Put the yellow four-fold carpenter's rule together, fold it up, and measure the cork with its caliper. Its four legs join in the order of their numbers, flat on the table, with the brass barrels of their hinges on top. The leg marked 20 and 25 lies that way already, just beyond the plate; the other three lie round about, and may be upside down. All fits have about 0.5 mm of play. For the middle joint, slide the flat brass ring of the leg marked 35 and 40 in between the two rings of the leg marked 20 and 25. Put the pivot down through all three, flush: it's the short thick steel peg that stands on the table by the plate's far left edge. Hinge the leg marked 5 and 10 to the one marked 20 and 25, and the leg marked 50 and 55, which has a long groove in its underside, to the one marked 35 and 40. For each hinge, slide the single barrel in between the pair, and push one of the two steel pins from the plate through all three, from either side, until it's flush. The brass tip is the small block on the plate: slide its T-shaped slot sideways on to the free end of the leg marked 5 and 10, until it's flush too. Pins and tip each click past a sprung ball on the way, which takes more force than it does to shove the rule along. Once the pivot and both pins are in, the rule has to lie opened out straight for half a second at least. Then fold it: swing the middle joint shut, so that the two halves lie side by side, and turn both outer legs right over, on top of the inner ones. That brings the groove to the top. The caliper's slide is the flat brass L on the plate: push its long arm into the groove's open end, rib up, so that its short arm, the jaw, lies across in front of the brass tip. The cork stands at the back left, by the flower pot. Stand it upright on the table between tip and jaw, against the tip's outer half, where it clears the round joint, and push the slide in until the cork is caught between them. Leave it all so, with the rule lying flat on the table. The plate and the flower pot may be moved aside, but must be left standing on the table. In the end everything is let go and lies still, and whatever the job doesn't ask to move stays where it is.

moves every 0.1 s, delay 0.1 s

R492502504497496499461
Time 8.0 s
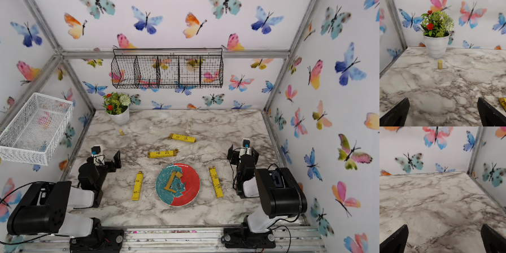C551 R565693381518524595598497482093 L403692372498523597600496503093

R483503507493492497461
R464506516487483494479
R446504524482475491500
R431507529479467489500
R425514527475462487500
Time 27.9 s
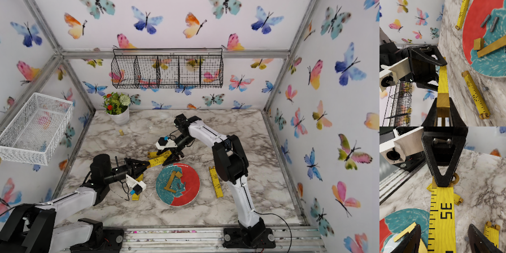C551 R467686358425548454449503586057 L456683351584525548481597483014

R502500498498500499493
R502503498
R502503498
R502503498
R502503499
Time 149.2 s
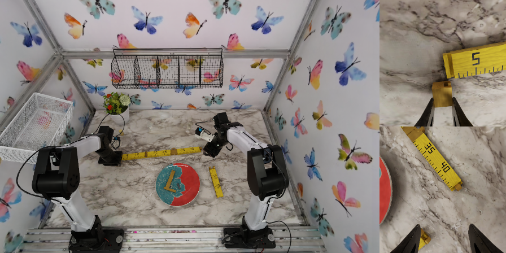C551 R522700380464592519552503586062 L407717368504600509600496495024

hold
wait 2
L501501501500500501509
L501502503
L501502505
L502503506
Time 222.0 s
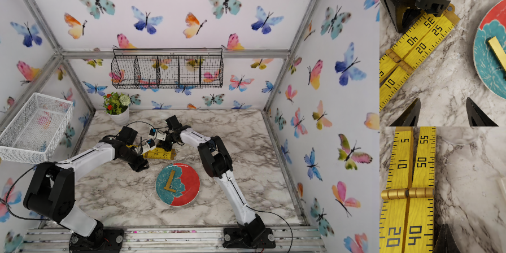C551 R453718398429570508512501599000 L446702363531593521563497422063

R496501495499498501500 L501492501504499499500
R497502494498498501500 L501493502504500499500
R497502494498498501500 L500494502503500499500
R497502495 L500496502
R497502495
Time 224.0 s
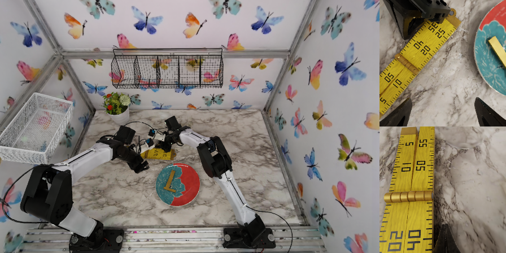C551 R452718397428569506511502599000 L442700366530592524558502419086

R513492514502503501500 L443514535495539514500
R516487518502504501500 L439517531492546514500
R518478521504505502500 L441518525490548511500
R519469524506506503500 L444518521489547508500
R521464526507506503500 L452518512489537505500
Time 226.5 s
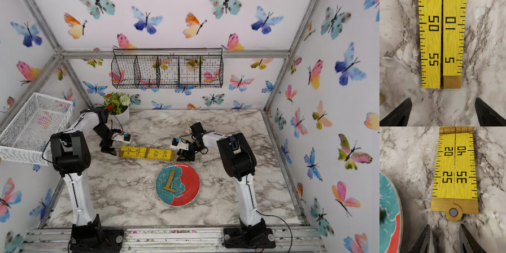C551 R483718379428569493502512599038 L404710389520598497494498400087

R503477520511505501500 L501498500
R503477520510505501500 L501499500
R504477519510505501500
R504477519510504500500
R504477519510504500500
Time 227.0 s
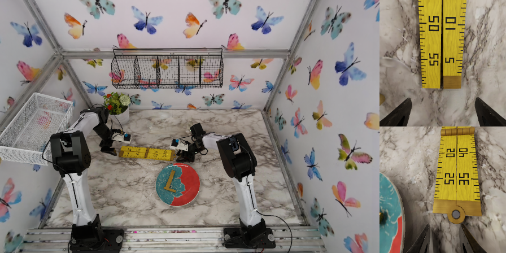C551 R483718379427568494503511599038 L404710389520598497494498400087

R504477518509504500500
R503478517508503501500
R501480514507502503500
R499486510505501503500
R499492508503500502500 L500498501
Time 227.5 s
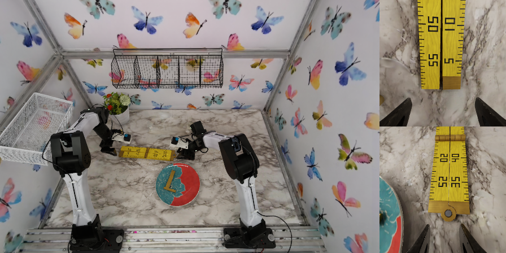C551 R483713381428569501505505600038 L405710389520598496494498400087

R500497505 L500498502
R500498504 L500498502
R499498503 L500498502
R499498503 L500498502
R498499501 L500498501
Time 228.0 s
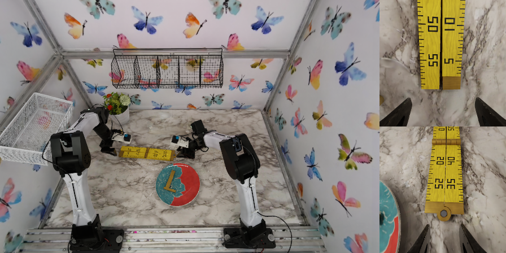C551 R483712383428569502506503600038 L405710389520598497494498400087

hold
R499502498
R500502498
R500502498
R500502498
R500502498
R500502498
R500502499
R500502499
R500502499 L501507502
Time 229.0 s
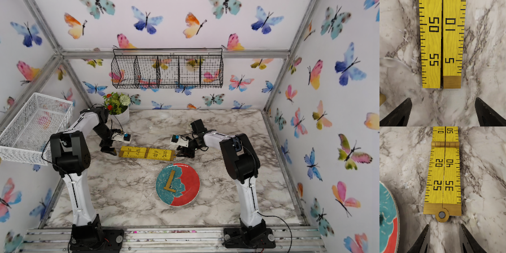C551 R483712383427568502505503600038 L405710389520598497494499400087

R500502499 L503513503500502500500
R500502499 L502514502
R500502499 L501518500
R500502499 L501521498
R500502499 L501522498
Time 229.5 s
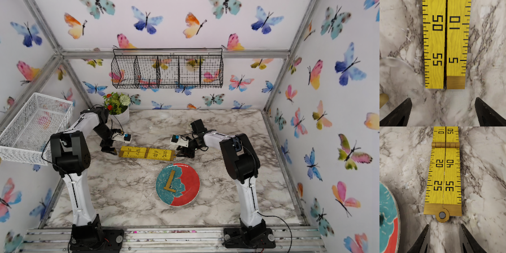C551 R483712383427568502505503600038 L404711390520598500494501400087

R500502499 L501522498497501500500
L501522498497501500500
L501524497497501499500
L501526496496501499500
L501524496496501499500
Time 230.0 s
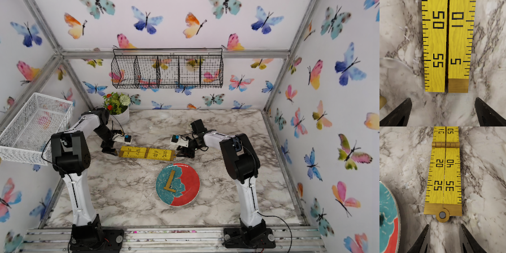C551 R483712383427568502505503600038 L405714390520598501493502400087

L501521497496501500500
L501520495495501500500
L501520494495501500500
L501520494495501500500
L501520494495501500500
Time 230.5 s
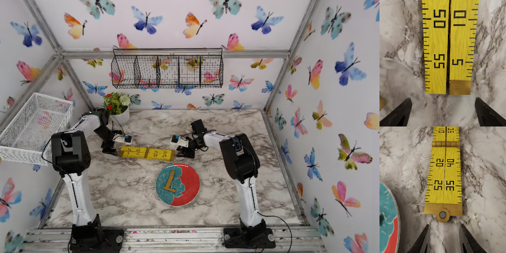C551 R483712383427568502505503600038 L404715391520598501493503400087

L501517495495501500500
L501510497497500500500
L500502499
hold
hold
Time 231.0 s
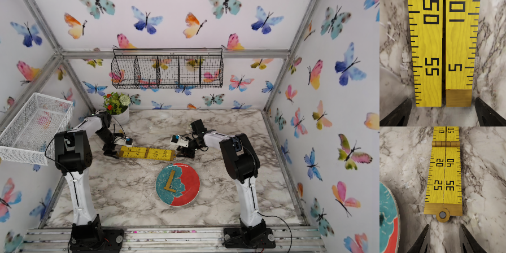C551 R483712383427568502505503600038 L405719389521598497493499400087

R499505499500501500500 L500499500500500500495
R498509499 L500499500500500500495
R498510499500502500500 L500499500500500500495
R499513499 L500499500500500500495
R498513498500503500500 L500499500500500500495
R497513499 L500499500500500500495
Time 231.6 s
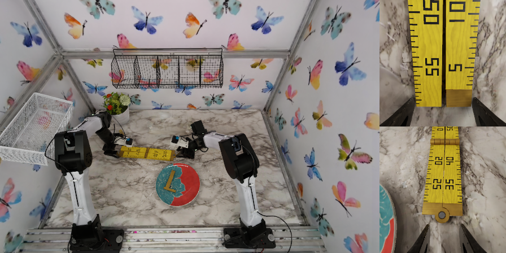C551 R483714383427568502507503600038 L405719390521598497493499400077

R497511498 L500499500500500500495
R495509499 L500499500500500500495
R493507500 L500499500500500500495
R494506500 L500499500500500500495
R496505500 L500499500500500500495
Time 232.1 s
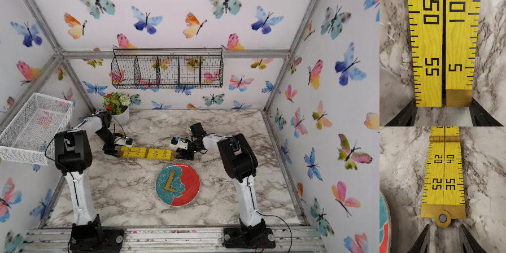C551 R481717382426568502507504600038 L405719390521598497493499400068

R498503501 L500499500500500500495
R499502502 L500499500500500500495
R500502502 L500499500500500500495
R500503500 L500499500500500500495
R501503499 L500499500500500500495
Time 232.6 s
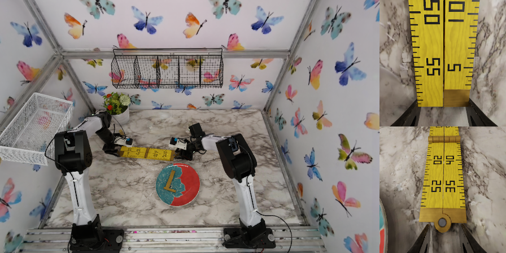C551 R481717383427568504508503600038 L405719389521598497493499400060

R501502498 L500499500500500500495
R501501499 L500499500500500500495
L500499500500500500508
hold
hold
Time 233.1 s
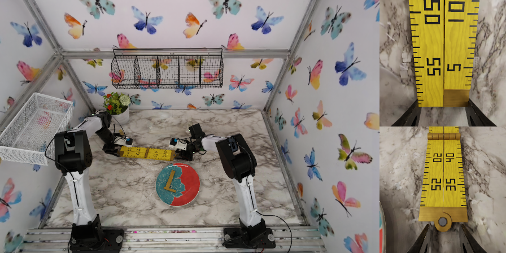C551 R481718383427568504508503600038 L405719389521598497493499400060

L500497500
L500495500
L501488500500500498500
L502482500
L504473501500501496500
L506467501500501495500
L511458500501501493500
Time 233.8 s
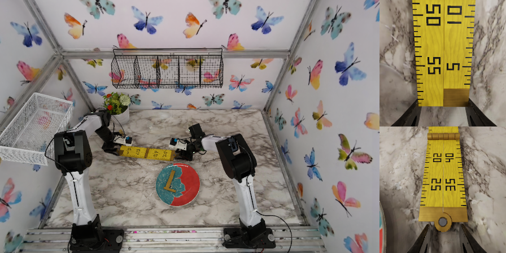C551 R481718383427568504508503600038 L405715390521598496492498400060

L515454498500500493500
L520450496500500492500
L525446495501500492500
L531446494501499490500
L536446493500498489500
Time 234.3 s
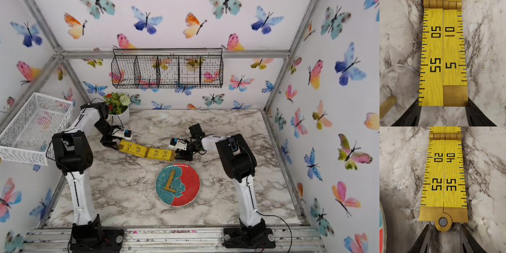C551 R481718383427568504508503600038 L409702391525597495490497401060

L542446492500498487500
L546448491500498485500
L550455489499498483500
L555458489499497481500
L559463489499498480500
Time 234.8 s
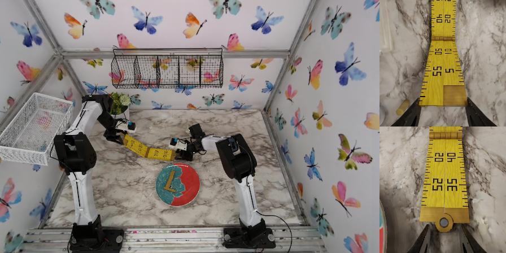C551 R481718383428569504509504600038 L420689390532594495490498401060

R498498501 L563467490498498479500
R498498500 L566474490498498480500
R498498500 L565481491498498483500
R498498500 L562490492498498489500
R498499500 L558497494499498495500
